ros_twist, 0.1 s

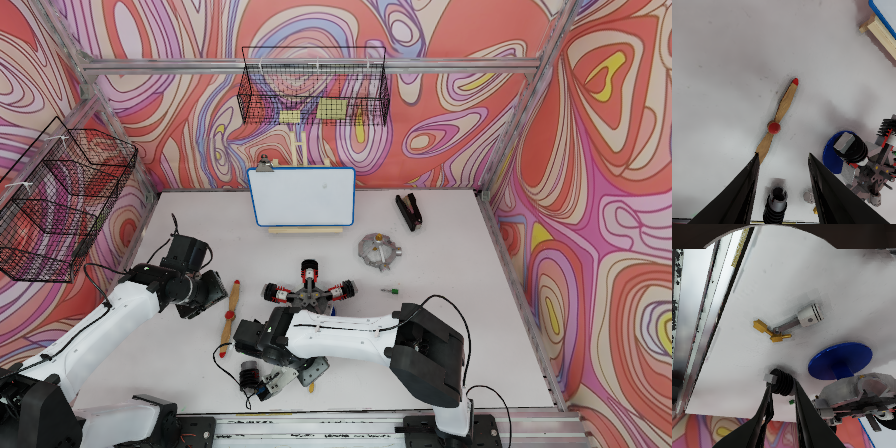R 138 -4 85, 20 -18 -96, 79 60 5, 21. L 271 233 125, 36 -10 -93, 45 -85 27, 48. Camera -124 -58 881, 64 0 -77, -1 -100 0

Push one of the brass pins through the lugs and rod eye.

right_twist: {linear: {x: -0.052, y: 0.009, z: -0.033}, angular: {x: -0.11, y: -0.01, z: 0.74}}
right_gripper: {position: 0.022}
left_twist: {linear: {x: 0.000, y: 0.000, z: 0.000}, angular: {x: 0.00, y: 0.00, z: 0.00}}
left_gripper: {position: 0.048}
